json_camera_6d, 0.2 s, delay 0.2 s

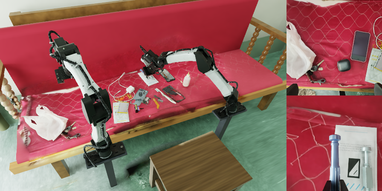R 20 -158 1393, -38 23 90, 82 -36 44, 11. L -345 -84 960, -21 32 93, 92 -26 30, 94. Camera 925, 0 -72 -69
{"right": {"position": [0.020, -0.158, 1.393], "rotation": [-0.426, -0.903, 0.049, 0.820, -0.363, 0.443], "gripper": 0.011}, "left": {"position": [-0.345, -0.084, 0.960], "rotation": [-0.336, -0.912, 0.236, 0.919, -0.261, 0.296], "gripper": 0.094}}

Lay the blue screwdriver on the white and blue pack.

{"right": {"position": [0.029, -0.137, 1.432], "rotation": [-0.387, -0.918, 0.087, 0.878, -0.338, 0.338], "gripper": 0.005}, "left": {"position": [-0.345, -0.084, 0.960], "rotation": [-0.336, -0.912, 0.236, 0.919, -0.261, 0.296], "gripper": 0.094}}
